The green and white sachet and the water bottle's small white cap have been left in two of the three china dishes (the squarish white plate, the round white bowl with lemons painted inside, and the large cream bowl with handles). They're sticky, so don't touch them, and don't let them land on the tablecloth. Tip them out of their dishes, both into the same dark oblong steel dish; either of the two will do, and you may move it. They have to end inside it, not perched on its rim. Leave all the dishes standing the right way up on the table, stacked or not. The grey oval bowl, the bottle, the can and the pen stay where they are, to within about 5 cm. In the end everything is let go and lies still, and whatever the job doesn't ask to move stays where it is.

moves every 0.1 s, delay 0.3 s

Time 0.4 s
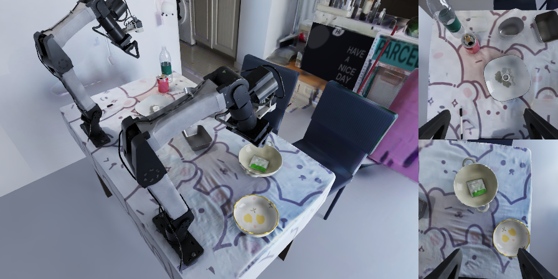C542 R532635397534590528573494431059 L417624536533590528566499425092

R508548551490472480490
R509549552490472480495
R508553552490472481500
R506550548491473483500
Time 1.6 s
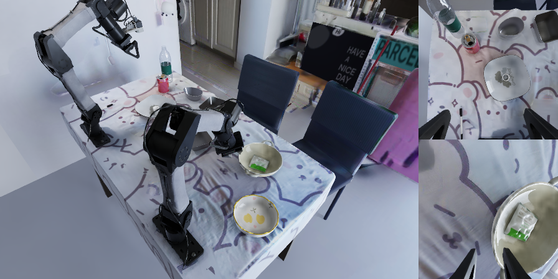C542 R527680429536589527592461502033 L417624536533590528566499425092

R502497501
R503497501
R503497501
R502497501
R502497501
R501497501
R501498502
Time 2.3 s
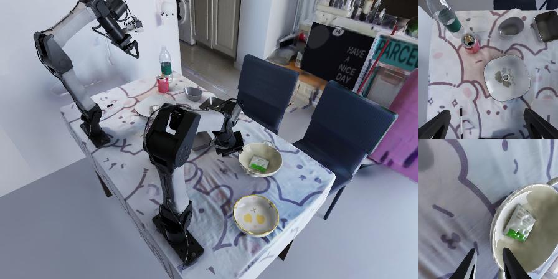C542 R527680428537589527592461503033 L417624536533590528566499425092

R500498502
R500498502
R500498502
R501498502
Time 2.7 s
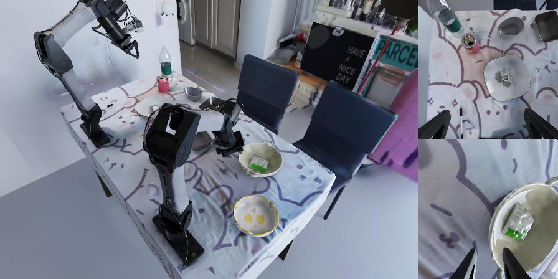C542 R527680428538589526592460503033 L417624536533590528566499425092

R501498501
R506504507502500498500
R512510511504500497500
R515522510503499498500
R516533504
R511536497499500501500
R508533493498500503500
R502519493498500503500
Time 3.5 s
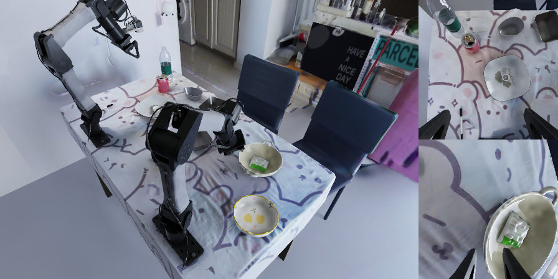C542 R531683433541586530590456503033 L417624536533590528566499425092

R498509494498501503500
R495507493498501504500
R495507493498500504500
R496507493498501504500
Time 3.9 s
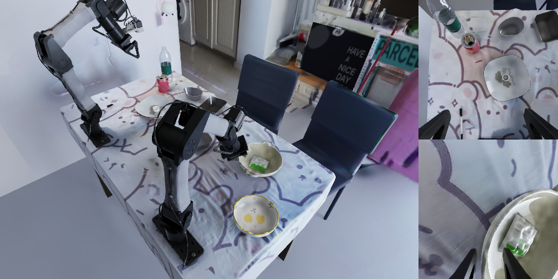C542 R533688431541587528590456503033 L417624536533590528566499425092

R495507493498500504500
R495507493498500504500
R495507493498500504500
R496507493498500503500
R497506494499501503500
R497506495
R497505496
R497504497
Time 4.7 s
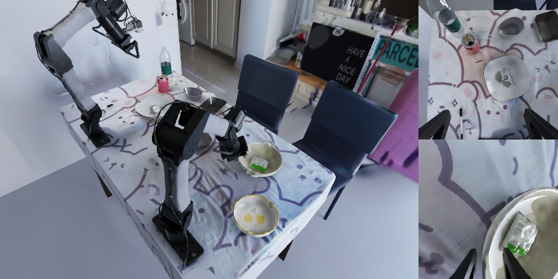C542 R533688431540587527590457504033 L417624536533590528566499425092

R498502499
hold
hold
hold
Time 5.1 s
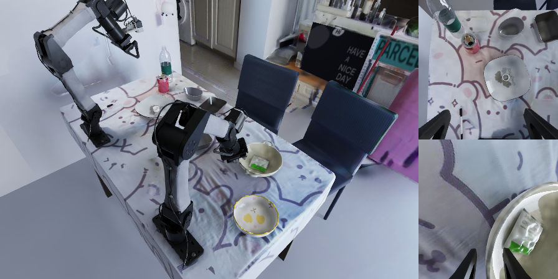C542 R532690430539588527591459504033 L417624536533590528566499425092

hold
R500499501500500500468
R500499501500500500468
R501499501500500499487
hold
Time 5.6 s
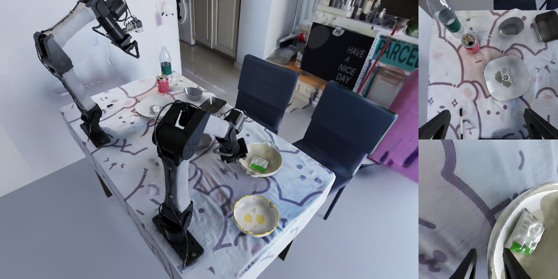C542 R532690429539588527591459504013 L417624536533590528566499425092

R499500500500500500495
R499500500500500500495
R498490498499500501495
R496480495497500501495
R497469496
R498458498499500500496
R502464502502500498496
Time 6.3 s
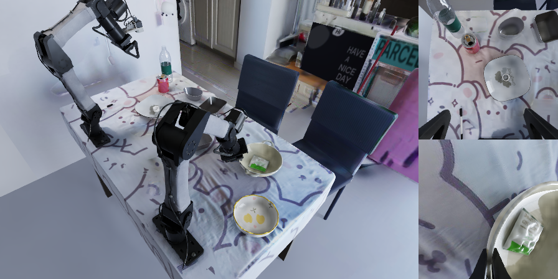C542 R532689429539588526591459503006 L417624536533590528566499425092

R507469508505500496496
R511471513507500493496
R512472514508500493496
R512472514508500493496
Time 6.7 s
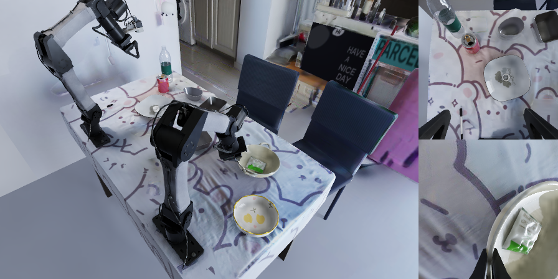C542 R529687426533592521594465506006 L417624536533590528566499425092

R512472514508500493496
R512471514508500493496
R512472514508500493496
R512472514508500493496
R512475514507500492496
R511481511506500493496
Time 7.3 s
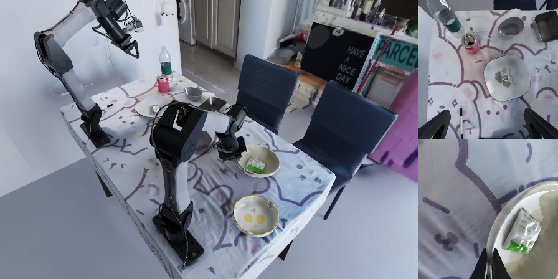C542 R528686426532592522594466506006 L417624536533590528566499425092

R508489507503500495496
R506497504501500496496
R505499503500500497496
R506499502500501497496
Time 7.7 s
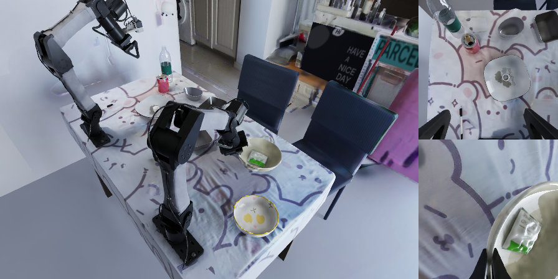C542 R530680429536589527592462504006 L417624536533590528566499425092

R505499502
R504500501
R502501501
R501502500
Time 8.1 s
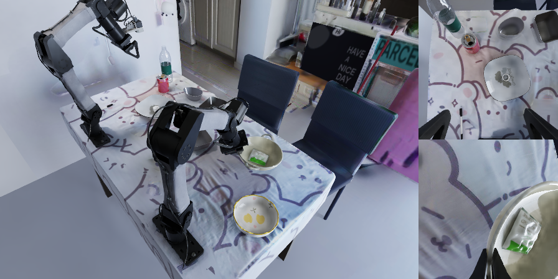C542 R531680430537589527592460503006 L417624536533590528566499425092

R500502500
R500503500
R500503500
R499503500
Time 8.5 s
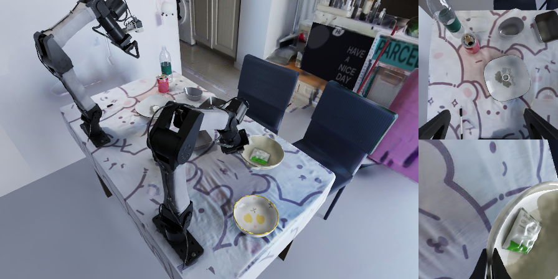C542 R532679430539588527591459502006 L417624536533590528566499425092

R499503499
R499503499
R500503499
R496499498498502501496 L504508502496502496479
R492494496496505500496 L509516503493504491479
R484484500495509499496 L508540506483504487468
R476478504494512499496 L507557507475505484478
R466475511493514498496 L504569507470504482468
R461477513492517498496 L505575507468505480478
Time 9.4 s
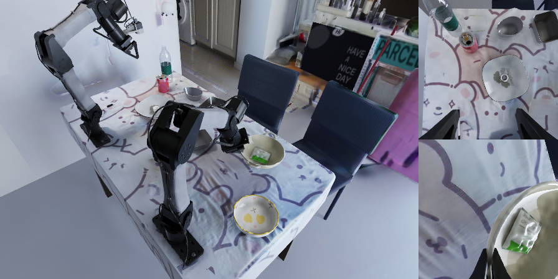C542 R532677431541587526590457501006 L417630537536591521566491426061

R455486515492519500496 L504576505467504478489
R453493514491521501496 L502575505467503477500
R452499513492522504496 L501571504468501478500
R453500513493522505496 L501567502469500479500
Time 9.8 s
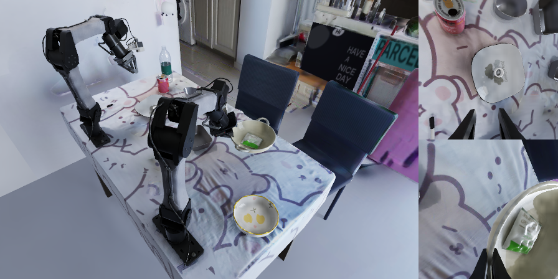C542 R519665445546585524589454493006 L413656540546588490566459437029

R452498513496522509496 L502549499475500483500
R452495514499521511496 L502533496480499486500
R452492516503521514496 L503510494487499490500
R450492518506521518496 L504495493492499493500
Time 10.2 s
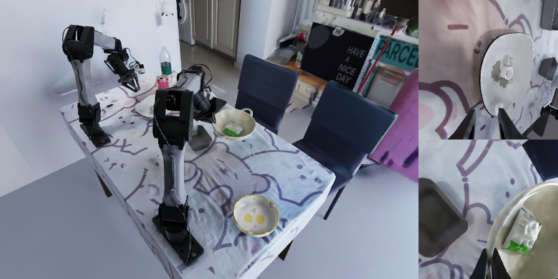C542 R502662461543588521590461479006 L411681543557573463560432458029

R448492522509520520496 L504489494494499494500
R447493525512519521496 L504488494494499495500
R446493531518517522496 L504488494494499495500
R446492538523516523496 L503489494494499495500
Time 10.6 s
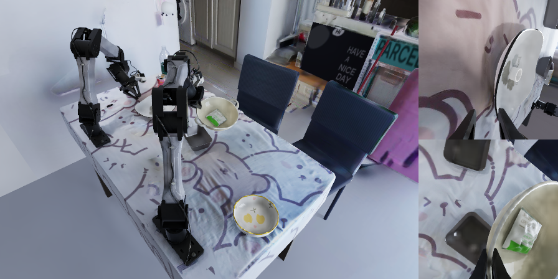C542 R487654477535588532589480458006 L411686543559569458558427463029

R452499534521514520496 L503489493494499495500
R458503532520512518496 L503489492493499496500
R469508523514508513496 L502490492493498496500
R478514514508506510496 L501493492493498498500
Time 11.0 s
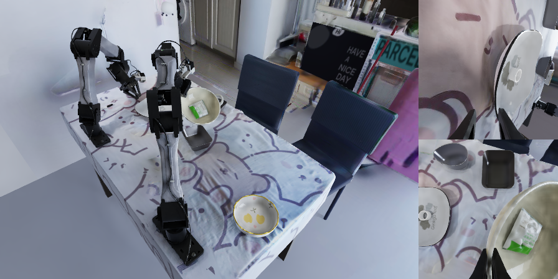C542 R471649490525584549583508444006 L411686543560569459557427461029

R489513502502503506496 L500496492494499499500
R496511496498502503496 L499498494496500500500
R498512493496501501496 L499500496
R498511493496500501496 L499501498
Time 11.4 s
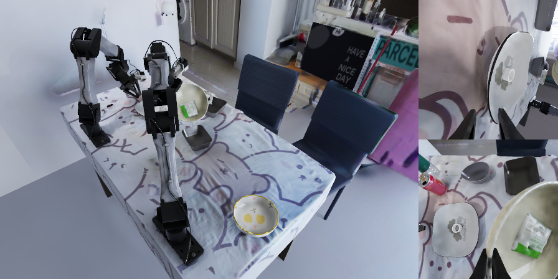C542 R464649497521578559577524441006 L412683542563565457555424465029

R498511493496500501496
R498511493496500501496
R498511492496500501496
R498511493496500500496
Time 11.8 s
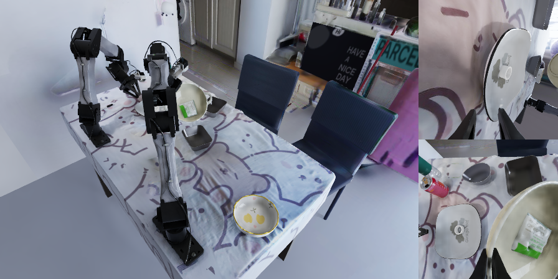C542 R464649498521577560577525441006 L412683541563564455554423467029

R498508494497499500496
R498501496
R498498497
R498496498
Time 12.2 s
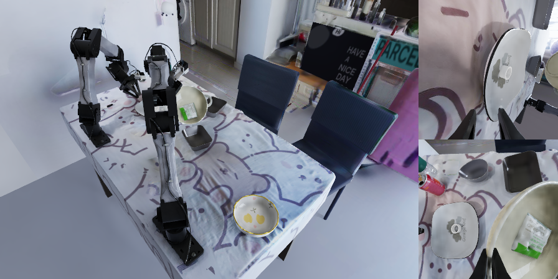C542 R464652497521579557576523439006 L412683541563564455554423467029

R498493499
R498494499
R499494499
R499494499
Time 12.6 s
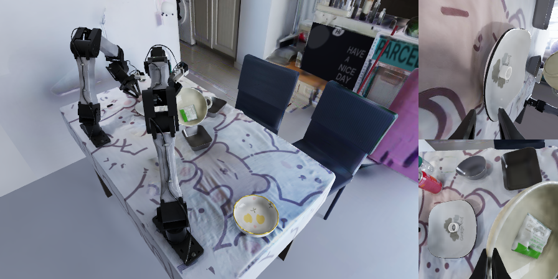C542 R464653496521580556576522439006 L412683541563564455554423467029

R500494499
R500494499
R501494499
R500484503509500503496 L505509500502499500500
R499474507517499507496 L511517500504499500500
R502468503525499510496 L519524495503499499500
R505462503531499513496 L526524492503499498500
R508462500533500514496 L527520491502500498500
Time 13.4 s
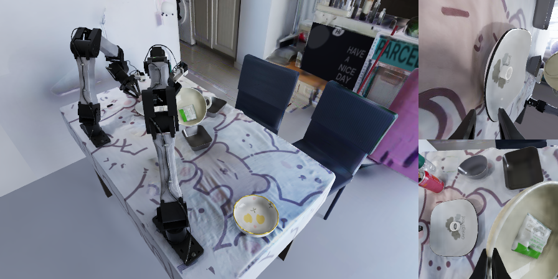C542 R463653494519579558577525441006 L411685541563564456555423467029

R512461501535500515496 L524515492502499498500
R513463501535500515496 L515506498501499498500
R511464499536499515496 L508500499499499499500
R509463497536498515496 L506496501
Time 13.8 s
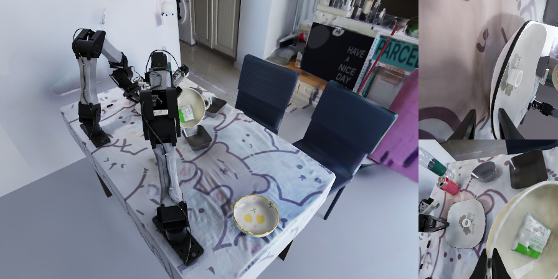C542 R464648487511567574574544450006 L416692536561565455555424466029

R508460495537497516496 L506496501
R509455492538497515496 L506496501
R509451490539496515496 L506496501
R510450486539496514496 L506496501
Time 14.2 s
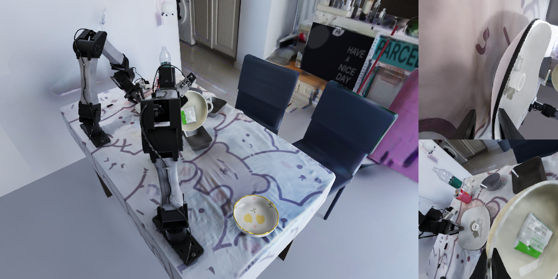C542 R468647480505550586568561460006 L417693536561565455556424466029

R510451484539496514496 L506496501
R508456487534496511496 L505497501
R506460490529496509496 L504498501
R501466499521496506496 L502499500
